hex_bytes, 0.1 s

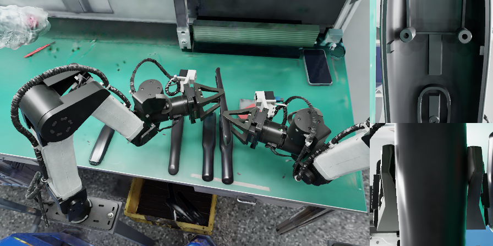R 56 567 341, -90 0 44, 0 100 0, 32. L 39 568 408, 97 2 23, 1 -100 1, 39. Camera 717, -8 86 51, 100 9 0

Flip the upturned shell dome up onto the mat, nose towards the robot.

82E8807FB784843832FFF84F6F57069218787CF4F0
